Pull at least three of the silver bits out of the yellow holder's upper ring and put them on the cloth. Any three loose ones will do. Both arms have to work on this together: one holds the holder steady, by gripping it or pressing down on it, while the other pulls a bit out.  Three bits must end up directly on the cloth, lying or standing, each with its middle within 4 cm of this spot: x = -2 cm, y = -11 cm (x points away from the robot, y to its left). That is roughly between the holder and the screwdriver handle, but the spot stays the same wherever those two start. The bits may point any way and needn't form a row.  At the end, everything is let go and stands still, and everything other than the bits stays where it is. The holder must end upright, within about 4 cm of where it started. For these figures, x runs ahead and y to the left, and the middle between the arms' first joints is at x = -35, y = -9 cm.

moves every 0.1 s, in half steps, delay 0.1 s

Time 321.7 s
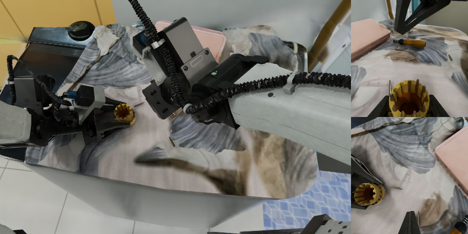C565 R496617321462581544575499566000 L476627311595523524524499403049

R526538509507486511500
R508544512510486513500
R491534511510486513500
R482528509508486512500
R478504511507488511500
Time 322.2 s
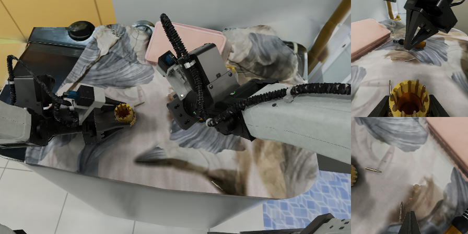C565 R505630321461582543574500567000 L476627311595523524524499403049

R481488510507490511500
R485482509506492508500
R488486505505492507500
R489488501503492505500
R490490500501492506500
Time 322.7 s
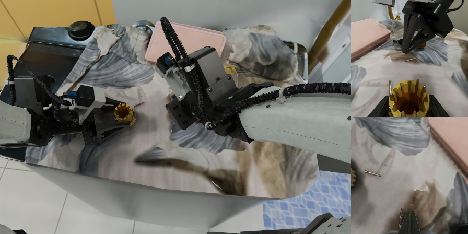C565 R503631322459579545573500568000 L476627311595523524524499403049

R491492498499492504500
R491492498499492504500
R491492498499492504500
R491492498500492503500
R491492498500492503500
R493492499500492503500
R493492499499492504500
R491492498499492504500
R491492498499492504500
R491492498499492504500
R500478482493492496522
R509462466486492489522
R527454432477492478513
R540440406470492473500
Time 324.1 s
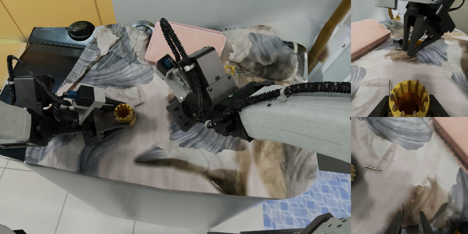C565 R505631320461583541572500569021 L476627311595523524524499403049

R552448383464492465500
R563466366459492459500
R575484357456494453500
R585490355455496450500
R587488356455498450500
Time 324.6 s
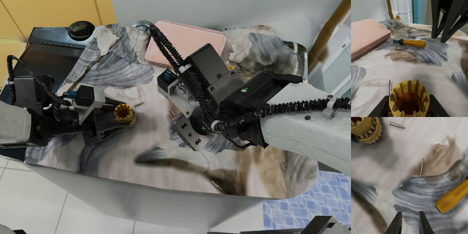C565 R512624301475594521568502573021 L476627311595523524524499403049

R586484361457500452500
R582488371466502459500
R579492381474504468500
R565506414485504477500
R554522441488506483500
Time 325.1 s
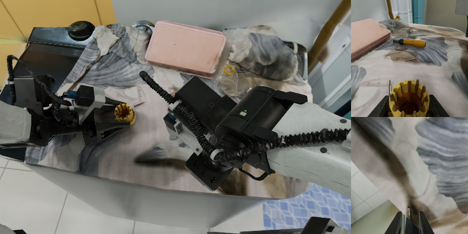C565 R522624280493600502566503575021 L476627311595523524524499403049

R538524466491506485500
R525522479496504489500
R516510487499502492500
R513506490498502493500
R513500490498502493500
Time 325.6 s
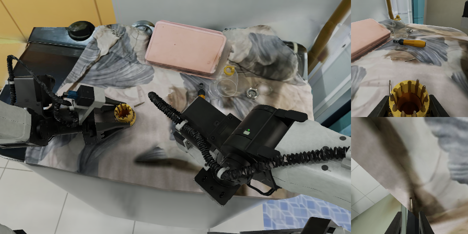C565 R526628275497600499567503574021 L476627311595523524524499403049

R513500490498502493500
R514500489496502492500
R514500489496502492500
R516500487496502492500
R516498487498502493500
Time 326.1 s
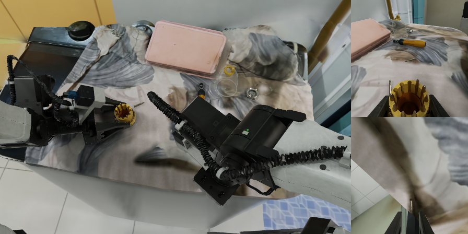C565 R526629275497600499567503574021 L476627311595523524524499403049

R514498489498502493500
R514498489498500493500
R514498489498500493500
R516498487498500493500
R516498487496500492500
R516498487496500492500
R514498489498500493500
R514498489498500493500
R514498489498502493500
R516498487496500492500
R516498487496500492500
R516498487498500493500
R514498489498500493500
R514498489498500493500
R514498489498500493500
R516498487496500492500
R516498487496500492500
R516498487496500492500
R514498489498500493500
R514498489498500493500
R513498490498500493500
R513498490498500493500
R513498490498500493500
R513498490498500493500
R513498490498500493500
R513498490498502493500
R513498490498502493500
R512498492497502495500
R510498490
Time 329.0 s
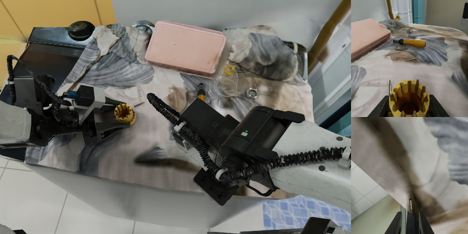C565 R526629275498600499567502574021 L476627311595523524524499403049

R509498492
R509498492
R509498492
R509498492
R509498492
R509498492
R508498494
R505498497
R503498497
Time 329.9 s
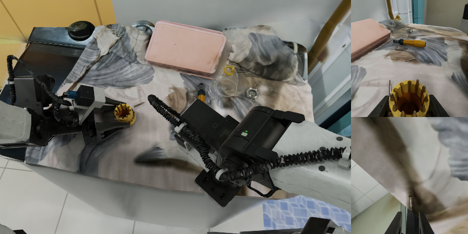C565 R527629274500600498568501574021 L476627311595523524524499403049

hold
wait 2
R497506503502496501500
R496514505502492501500
R495514506502492501500
R491518508502490501500
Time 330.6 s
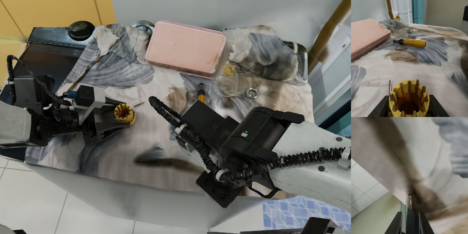C565 R528629273501600497568501573021 L476627311595523524524499403049

R487522513503488503500
R487522513505488504500
R487522513503490505500
R486520514505490507500
R484520513503492505500
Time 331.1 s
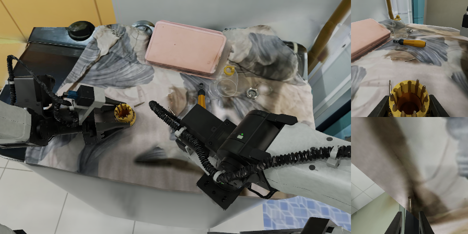C565 R528632273503600496566501575021 L476627311595523524524499403049

R486520511503492505500
R487516513503494505500
R487514513503494505500
R487512513503494505500
R487510513503494505500
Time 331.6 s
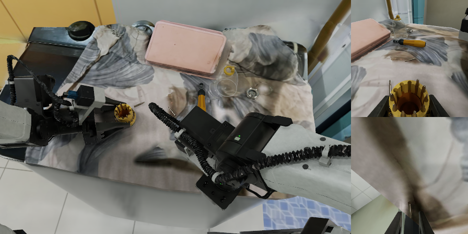C565 R528633273502600496566501575021 L476627311595523524524499403049

R488510511503494505500
R488508511503494505500
R490508510503494505500
R488508511503494505500
R488508511505494504500
R488508511503494505500
R488506511503494505500
R488506511503494505500
R488506511503494505500
R488506511503494505500
R488506511503494505500
R490506510503496503500
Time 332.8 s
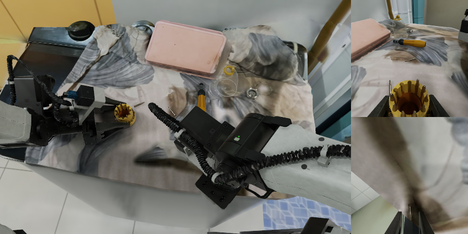C565 R528634274502600497565501576021 L476627311595523524524499403049

R493506505
R497504503
hold
hold
hold
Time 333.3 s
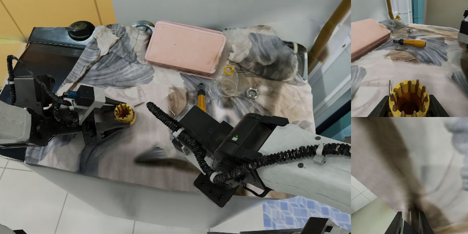C565 R527634275501600498564501577021 L476627311595523524524499403049

R499504502
R499506502
R499506502500498500494
R500506500500498500494
R501506498500500500490
R500506497498500499491
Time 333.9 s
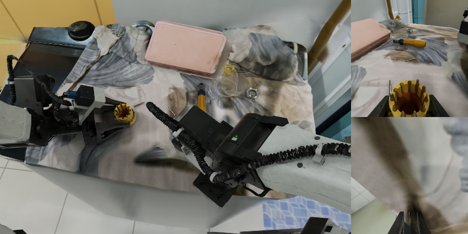C565 R527635275501600499564501577014 L476627311595523524524499403049

R501506496498500499493
R501502496498500499495
hold
R503502497
hold
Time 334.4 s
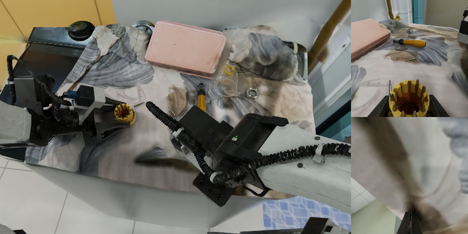C565 R526635275500600499564501577002 L476627311595523524524499403049

R503502497
R503502497498500499504
hold
R503502497
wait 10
R503488497
R503474497
R495458509498502499500
R489442520498504499500
R468436554500508503500
R462442575499510502500
R461458592497514497500
R460466594497512497500
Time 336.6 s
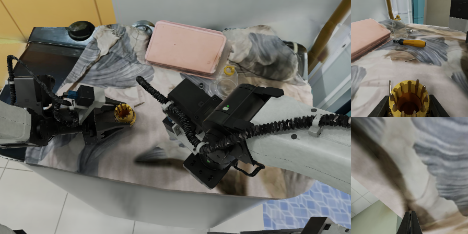C565 R521627284500600499566501575002 L476627311595523524524499403049

R460474596497512497500
R463478599497512500500
R466486601497512500500
R466490601497512500500
R469504598497512500500
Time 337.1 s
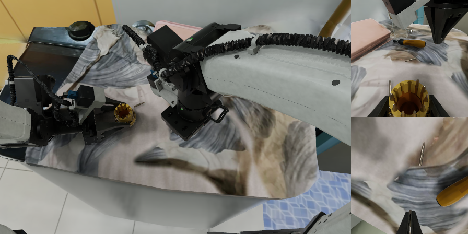C565 R511626305500600499572501569002 L476627311595523524524499403049

R471516595496512499500
R484526567496512499500
R493530541496510499500
R500522516497506500500
R497514516500506503500
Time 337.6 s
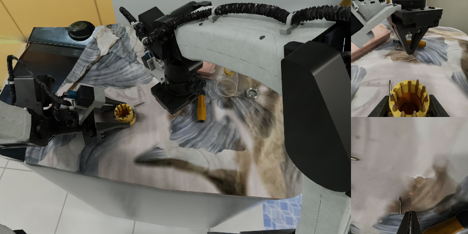C565 R506633318502600497576501565002 L476627311595523524524499403049

R496504517505506504500
R496502517505506504500
R497500516502506504500
R500500513502506504500
R500500513
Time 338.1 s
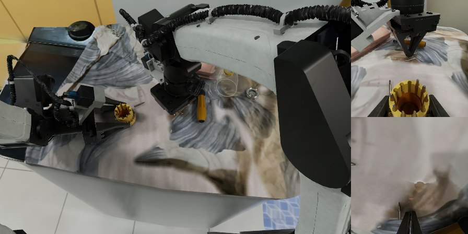C565 R506634319501600497576501565002 L476627311595523524524499403049

R500500513502506501500
R501500511
R501500511
R501498511
R501498511
R501498511
R501498511
R501498511
R501498511500504503514 L500502500500500500540
R500496510502504504509 L500500500500500500540
R495494509502504504505 L500496500500500497523
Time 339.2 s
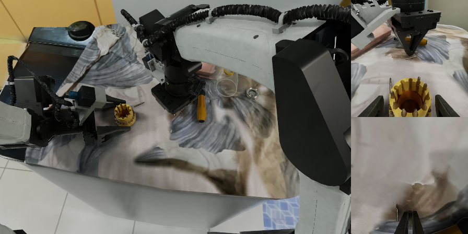C565 R507635320502600497576501565010 L476629311594525525526499403076

R494494508 L503490500502504494500
R493494505 L503486500501504493500
R493494505 L504486498501504493500
R493494505 L504486498501504493500
R493472505 L504474498501504493500
R493450505 L504462498501504493500
R485436506500532503513 L498442499501498493500
R482430500496562502513 L494422498502492494500
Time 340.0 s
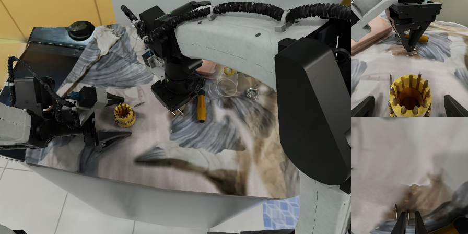C565 R506633321500600498577501563014 L475629311593527526528498404087

R471434494492594501507 L483416496501488496500
R462446487484614500500 L471416497501486496500
R451470481480628499500 L453444495498482496500
R442486470474632500500 L443470487495482496500
R435500462474634500500 L453498482493486496500
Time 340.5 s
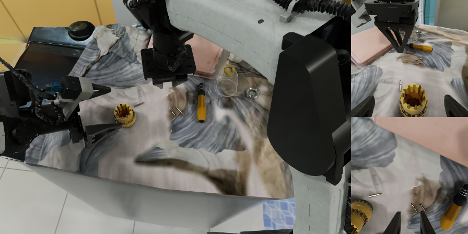C565 R498622327496600501599504510024 L470617311588529537538501408087

R434506464476636501500 L466510485498490496500
R438516465476638501500 L486502489
R443526466477640502500 L495490496508502496500
R454530468482606500500 L499480507514506496500
R462526471486572501500 L500476510514506496500
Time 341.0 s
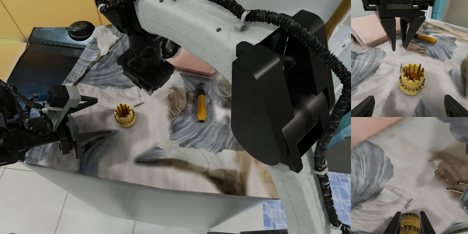C565 R486626325493600496576502435024 L465621307585533542546494412087

R468516479493540502500 L501476508514506496500
R474506484495522503500 L501476508512506495500
R481502485495510503500 L501476508512506495500
R484504485496504502500 L501476508512506495500
R484502485 L501476508512506495500
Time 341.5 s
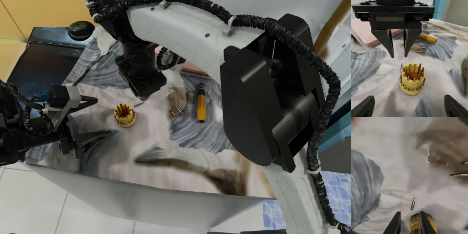C565 R483628323492600495558500419024 L464621307585533542546495411087

R486502486 L501476508512506495500
R484502485 L501476508512506495500
R484502485 L501476508511504493500
R484502485 L501478508509504495500
R484502485 L499482507509504495500
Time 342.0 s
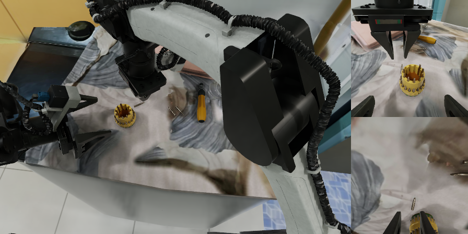C565 R483628323492600495557500418024 L465621307585532542545496411087

R484502485 L499482507508504496500
R487502487 L499484507508502496500
R491498492 L501486506505502497500
R495498496 L501488506505502497500
L502488504505502497500
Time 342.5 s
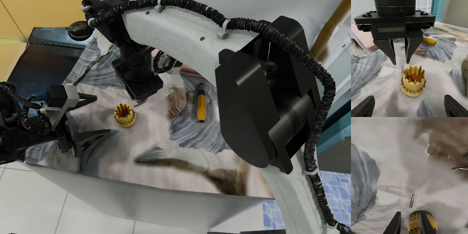C565 R481628322492599494558500419024 L464620308585531542545497411087

L502488504505502497500
L502488504505502497500
L502488504504502495500
L502488504504502495500
L502490504
L500490503
L500492503
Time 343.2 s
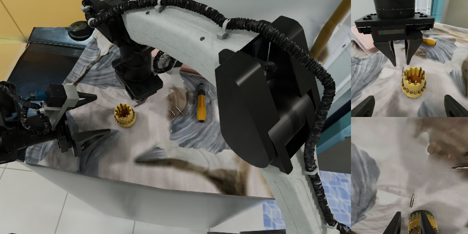C565 R481628321492599493558499419024 L464620308586530542545498411087

L500492503
L500492503
L500492503
L500492503
L500492503
L500494503
L499494504
L499496504
L499498504
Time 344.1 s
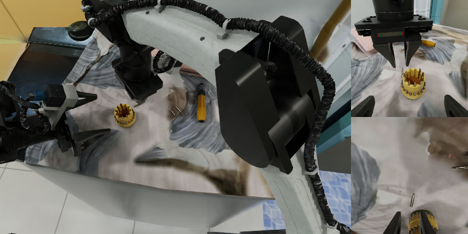C565 R481628321492599494558500419024 L465619308586529542544498410087

L499498504
L499498504
hold
hold
hold
hold
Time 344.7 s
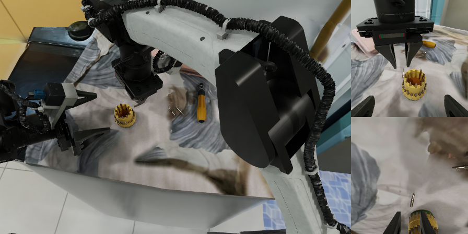C565 R481628321492599494558500419024 L464618308586528542544499410087

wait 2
R501508498500502500500
R500516497
R501518496
R502524494500502500500
R504528493
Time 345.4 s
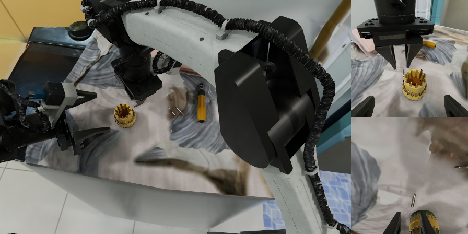C565 R481629321491599494558500418024 L464618309586528542544498410087

R504526495500504500500
R501522498
R501522498
R501520498
R503520497
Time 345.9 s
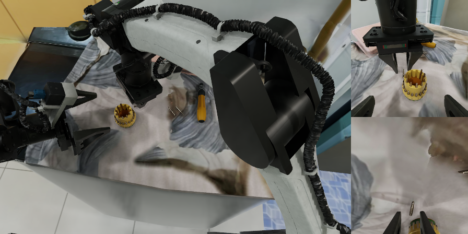C565 R481632321491599494556500417024 L464618309586528542544498410087

R503516497
R504514495
R504512495
R507512495
R507512495
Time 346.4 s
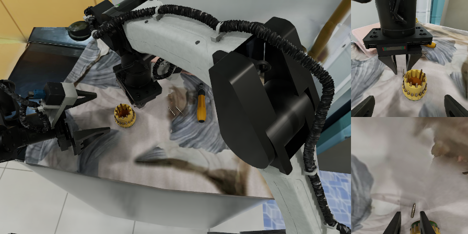C565 R480633321491599495556501417024 L464618309586528542544498410087

R507512495
R507512495
R507512495
R505508497
R500504500
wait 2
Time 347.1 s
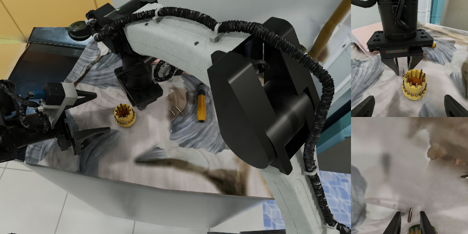C565 R481634321492599494556499417024 L464618309586528542544498410087

R500502500500500500494
R500502500500500500494
R501500498500500500489
R503500497498500499490
R504500498498500499492
R504500498498500499495
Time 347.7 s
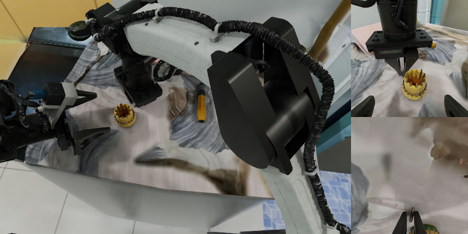C565 R481635321491599494556500417008 L464618309586528542544498410087

R504500498498500499495
R504502498
R504500498
R504502498
R504500498
R504488498498500499504
R506474499
R519458502500484497500
R532442505501468496500
R559438510504446495500
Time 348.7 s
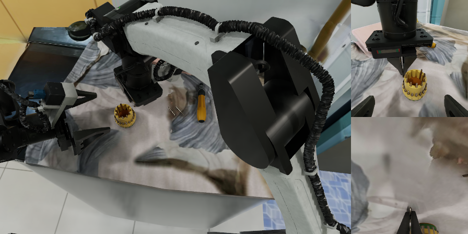C565 R481634321491599494558500419002 L464618309586528542544498410087

R582438513505430494500
R604454518508422494500
R616472520509418492500
R594496518509430492500
R562512522512444495500
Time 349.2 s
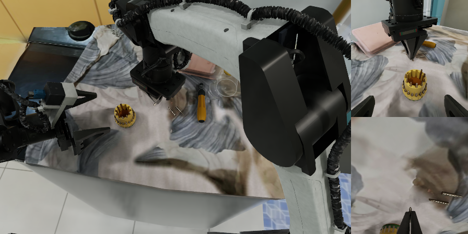C565 R495631321496599489584498445002 L464618309586528542544498410087

R530512527516462500500
R517504527516476503500
R514500527514486499500
R514500527513490497500
R515500525511494496500
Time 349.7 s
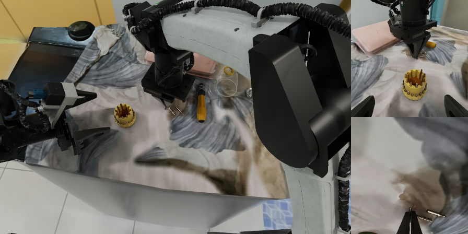C565 R499634320497599490592499461002 L464618309586528542544498410087

R515498525511494496500
R515498525511496496500
R515498525511496496500
R515498525511496496500
R517500524511496496500
R517498524511496496500
R517498524511496496500
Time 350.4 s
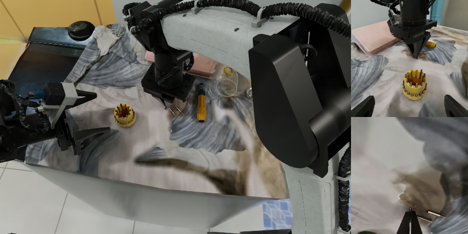C565 R499634320497599490593499462002 L464618309586528542544498410087

R517498524509498495500
R517498524509498495500
R515498523508498496500
R515498523508498496514
R515498523509498495509
